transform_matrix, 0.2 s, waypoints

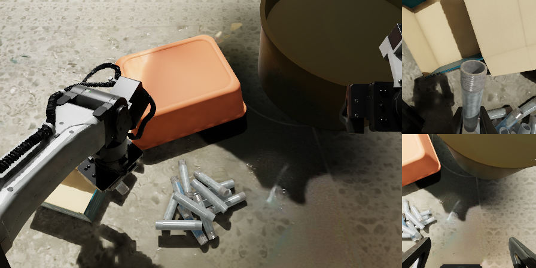R 279 -278 310, 46 -1 -89, -2 -100 0, 94. L 257 171 119, 3 18 -98, 79 -61 -9, 20. Camera 0 4 720, 51 -2 -86, -1 -100 1
right matrix: 0.888 -0.018 0.460 0.279 -0.017 -1.000 -0.006 -0.278 0.460 -0.003 -0.888 0.310; gripper: 0.094
left matrix: 0.618 0.786 0.030 0.257 0.770 -0.612 0.179 0.171 0.159 -0.088 -0.983 0.119; gripper: 0.020

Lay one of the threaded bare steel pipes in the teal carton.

left matrix: 0.310 0.935 -0.171 0.258 0.937 -0.270 0.223 0.251 0.162 -0.229 -0.960 0.119; gripper: 0.000
